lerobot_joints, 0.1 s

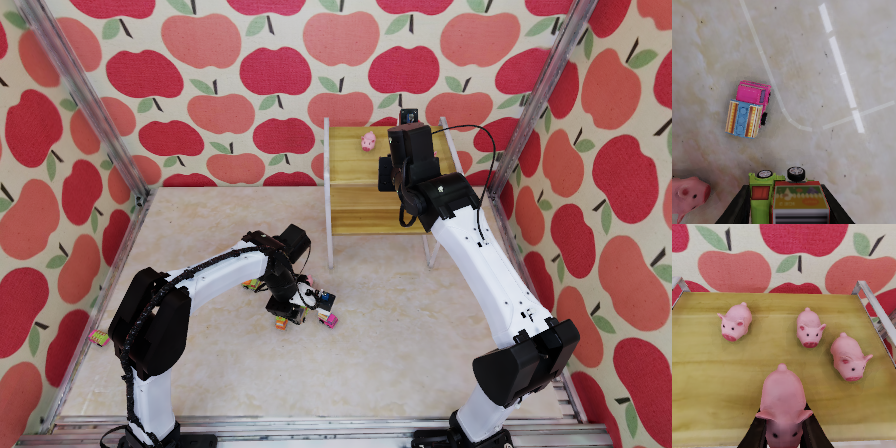R joints 22 96 109 -44 21 11, 459 -182 378, 87 -5 -49, -4 -100 2, 22. L joints -35 113 85 -58 18 74, 283 39 68, -12 -28 -95, -93 36 1, 47. Camera -110 -40 890, 63 -1 -78, -2 -100 0
{"right_j1.pos": 22.1, "right_j2.pos": 95.9, "right_j3.pos": 108.9, "right_j4.pos": -44.3, "right_j5.pos": 21.4, "right_j6.pos": 11.5, "right_grip.pos": 24, "left_j1.pos": -35.4, "left_j2.pos": 113.2, "left_j3.pos": 84.7, "left_j4.pos": -57.6, "left_j5.pos": 17.5, "left_j6.pos": 74.2, "left_grip.pos": 50}

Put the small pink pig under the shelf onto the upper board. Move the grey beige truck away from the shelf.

{"right_j1.pos": 20.7, "right_j2.pos": 99.1, "right_j3.pos": 112.7, "right_j4.pos": -41.7, "right_j5.pos": 19.7, "right_j6.pos": 10.5, "right_grip.pos": 19, "left_j1.pos": -39.9, "left_j2.pos": 108.9, "left_j3.pos": 81.3, "left_j4.pos": -60.8, "left_j5.pos": 19.4, "left_j6.pos": 82.5, "left_grip.pos": 45}
